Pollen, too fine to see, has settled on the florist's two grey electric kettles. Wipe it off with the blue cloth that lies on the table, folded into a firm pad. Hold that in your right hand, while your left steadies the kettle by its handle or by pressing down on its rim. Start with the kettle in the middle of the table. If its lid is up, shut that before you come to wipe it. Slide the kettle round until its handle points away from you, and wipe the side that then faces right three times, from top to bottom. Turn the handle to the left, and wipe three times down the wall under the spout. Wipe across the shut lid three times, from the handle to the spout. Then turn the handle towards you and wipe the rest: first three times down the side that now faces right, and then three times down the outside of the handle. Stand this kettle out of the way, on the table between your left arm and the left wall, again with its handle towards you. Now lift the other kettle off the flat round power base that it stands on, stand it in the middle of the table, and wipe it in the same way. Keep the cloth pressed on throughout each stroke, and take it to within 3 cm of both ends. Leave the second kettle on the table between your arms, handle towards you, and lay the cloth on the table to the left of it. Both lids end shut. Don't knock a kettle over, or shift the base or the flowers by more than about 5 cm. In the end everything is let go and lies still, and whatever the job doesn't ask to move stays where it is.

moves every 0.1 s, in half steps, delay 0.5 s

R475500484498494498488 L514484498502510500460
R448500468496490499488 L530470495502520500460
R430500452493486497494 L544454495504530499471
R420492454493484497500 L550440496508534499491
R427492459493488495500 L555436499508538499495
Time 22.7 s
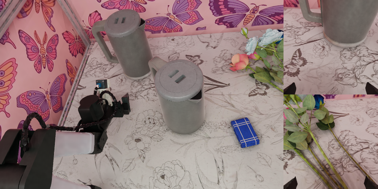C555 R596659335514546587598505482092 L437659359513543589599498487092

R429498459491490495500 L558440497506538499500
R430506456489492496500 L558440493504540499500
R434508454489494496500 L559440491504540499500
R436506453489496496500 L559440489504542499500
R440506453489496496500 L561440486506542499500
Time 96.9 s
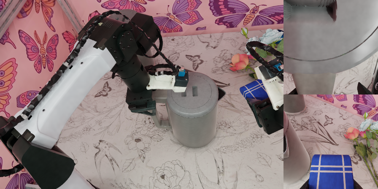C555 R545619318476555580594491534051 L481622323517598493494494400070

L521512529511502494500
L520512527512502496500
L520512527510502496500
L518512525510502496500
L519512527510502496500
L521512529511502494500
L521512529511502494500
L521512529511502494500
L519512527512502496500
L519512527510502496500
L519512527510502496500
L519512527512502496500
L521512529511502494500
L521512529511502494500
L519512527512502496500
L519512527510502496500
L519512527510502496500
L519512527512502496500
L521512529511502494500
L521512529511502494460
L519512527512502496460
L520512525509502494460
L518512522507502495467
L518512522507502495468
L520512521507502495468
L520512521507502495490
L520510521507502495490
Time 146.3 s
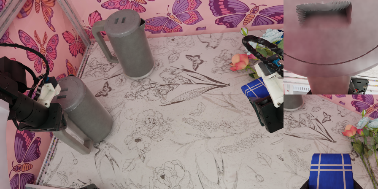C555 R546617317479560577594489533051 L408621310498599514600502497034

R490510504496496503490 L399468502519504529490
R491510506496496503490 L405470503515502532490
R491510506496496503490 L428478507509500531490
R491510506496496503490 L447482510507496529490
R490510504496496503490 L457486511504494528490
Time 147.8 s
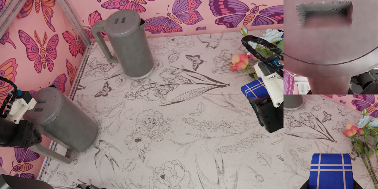C555 R546618317479560577594489533051 L393622304504599516599498488034

R492504503 L472504500499488516490
R492504503 L472504500499488516490
R494504503 L472504502499488516490
R494504503 L472504500499488516490
R494504503 L472504500499488516490
R492504503 L470504501499488516490
R492506503 L470504501499488516490
R494504503 L472504500499488516490
R494504503 L472504500499488516490
R494502503 L470504501499488516490
R494504503 L470504503499488516490
R497502505 L470504503499488516490
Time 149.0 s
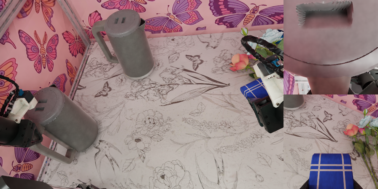C555 R546618317479561577593490534051 L394622304504599516599498488033

R497504505 L472504500499488516490
R496504503 L472504500499488516490
R496502503 L472504500499488516490
R496502503 L470504501499488516490
R496502503 L470504503499488516490
R496502503 L470504503499488516490
R497504505 L470504501499488516490
R496502503 L470504501499488516490
R496504503 L470504501499488516490
R498504502 L470504503499488516490
R498504502 L470504501499488516490
R498504502 L472496504503490518490
R498504502 L475490506507492519490
R498504502 L475490506507492519533
R498504502 L475490506507492519533
L475490506507492519528
L473486506507492519500
L475486506507492519500
R502504498 L475486506507492519500
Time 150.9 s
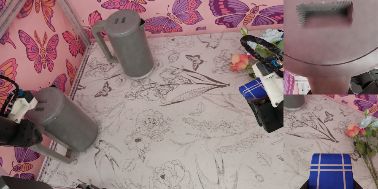C555 R545618318477560576593491535051 L394622304504599515599498488035

R502504498 L475486506507492519500
L475486506507494519500
L475486506507494519500
L475440508523496517500
L475396510541496516500
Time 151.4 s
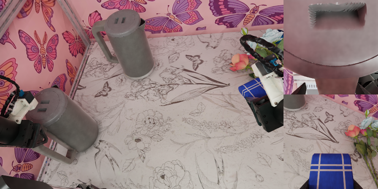C555 R545618318477560577593491535051 L394622303504599515599498489065

L495378545555498514480
L518388578558502511480
L540426597551506504488
L532444602547500503500
L516450603548494507500
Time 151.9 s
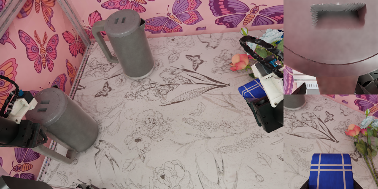C555 R545619318477560576593491535051 L393620303503598517599498490065

L509456606548490509500
L505464611548490507500
L503464611548490507500
L502464615550490506500
L502464617550490506500
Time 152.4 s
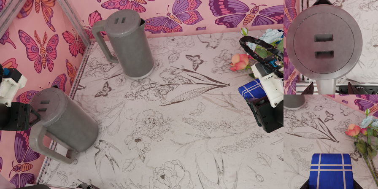C555 R545619318477561576593491535051 L400607317507590542599499486045

L502464617550490506500
L503462621552492506500
L501464623551492504500
L501466623549492504500
L503464623551492504500
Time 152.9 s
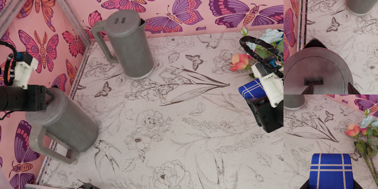C555 R545619318477561576593491535051 L405608331510584553599498485045

L507462622553492504500
L505458621553492504500
L505456621553492504500
L505454623555490503500
L507454618555490503500
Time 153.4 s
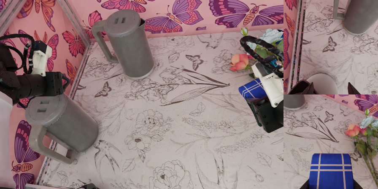C555 R545619318477560576593491535051 L411613348513576564599496484045

L507452618557490503500
L507448618557490503500
L506444612557490501500
L498434591551490502500
L494430580549488502500
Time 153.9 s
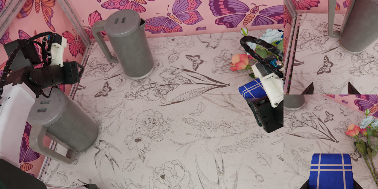C555 R545619318477560576593491535051 L417620365517567572598494482045

L495428572549488504500
L498432567545490503500
L498438561541490504500
L493434556541490502500
L492430550539490504500
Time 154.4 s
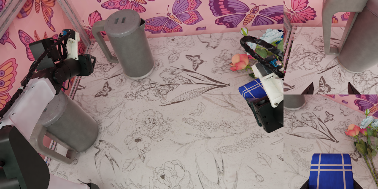C555 R545619318477560576593491535051 L422626380519556580598494481045

L491430546539490502500
L493432544537490502500
L492434542535490503500
L492434540535490503500
L491432536533490503500
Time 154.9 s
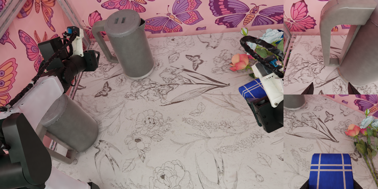C555 R545619318477560576593491535051 L424628387520551584598495480045

L489428530533490503500
L488428526531490503500
L488428524531490503500
L488428524531492503500
L488430524531492503500
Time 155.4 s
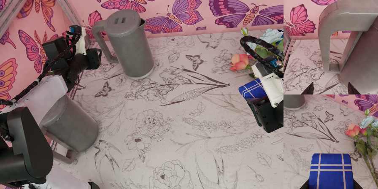C555 R545619318477560576593491535051 L425629390520547586598495480045

L488430524529492504500
L489432522529492504500
L489432522529492504500
L489432522529492504500
L489432522529492504500
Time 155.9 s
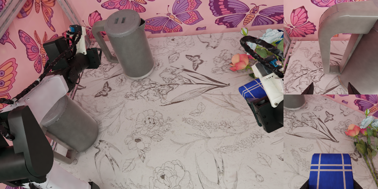C555 R545619318477560576593491535051 L425628391519546587598495480045

L489432522529492504500
L489432522529492504500
L489436520527492502500
L493440517525494502500
L494448513520496501500
L496454511518498501500
L498454511516498501500
L497456509516498501500
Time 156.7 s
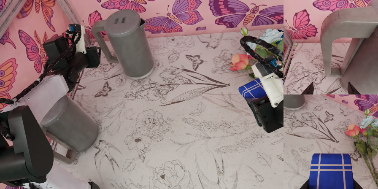C555 R545619318477560576593491535051 L424626392517543588598497482045

L497456509516498501500
L497456509516498501500
L497456509516498501500
L497456509516500501500
L499456508516500501500
L499456508516500501500
L499456508516500501500
L499456508516500501500
L499456508516500501500
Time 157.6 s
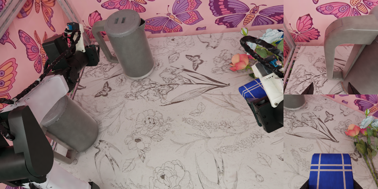C555 R545619318477560576593491535051 L424625393516542589599497484045

L499460508514500502500
L499464506512500500500
L498472502510500500500
L500476502508500501500
L500478500506500501500
L500482500
L500484500
L500484500
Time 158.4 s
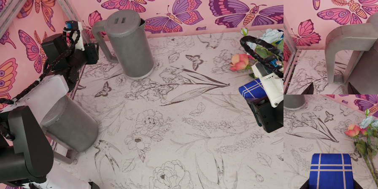C555 R545619318477560576593491535052 L424623394516538591599498484045

L500484500
L500484500
L500484500
L500486500
L500490500
L500494500
L500496502
hold
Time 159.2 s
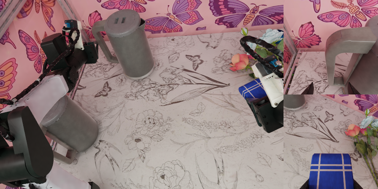C555 R545619318477560576593491535052 L424622394516537592599499484045

hold
L501512516
L503526530
L503538544500502500500
L505554554
L503552554
L504542550
L503528546
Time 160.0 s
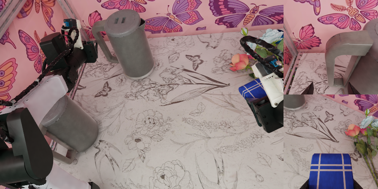C555 R545619318477560576593491535052 L424620394516534593599499483045

L502522540
L501526534
L501528530
L500532528
L500532526
